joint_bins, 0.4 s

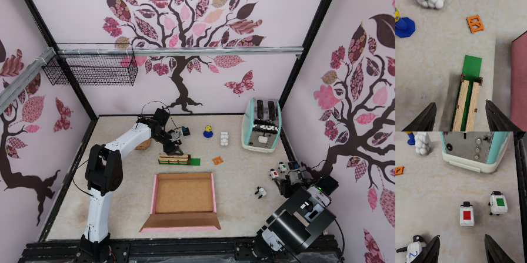R joints -54 79 35 -22 -50 -57, 255 -446 80, 78 22 -59, 25 -97 -4, 55. L joints -24 128 109 -51 31 52, 425 13 100, 7 -59 -81, -99 -14 2, 62. Camera -143 -54 879, 65 -2 -76, -3 -100 0

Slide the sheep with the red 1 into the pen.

129 127 127 129 129 128 153 148 130 130 108 141 166 169
